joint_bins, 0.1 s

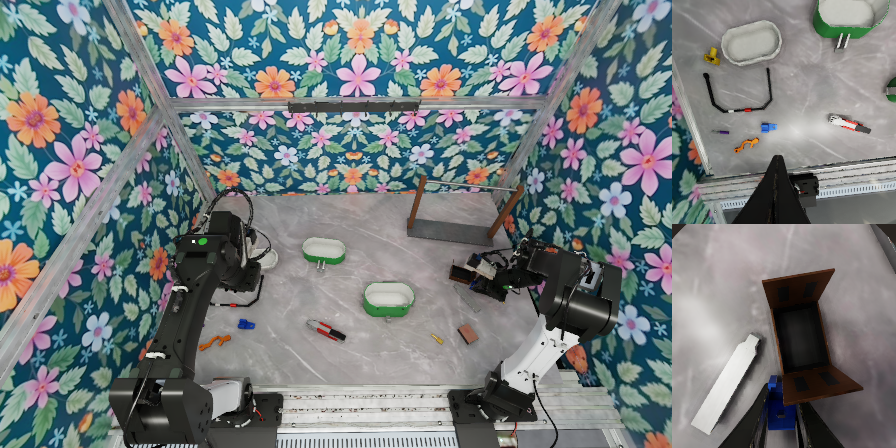R joints -27 108 59 -37 -31 -83, 327 -376 15, 27 42 -86, 84 -54 0, 24. L joints 0 73 73 -75 3 9, 252 294 205, 25 -5 -97, -17 -99 0, 0. Camera -114 71 888, 63 0 -78, -2 -100 -1

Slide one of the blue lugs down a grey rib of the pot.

128 123 131 120 128 128 0 128 128 128 128 128 128 0
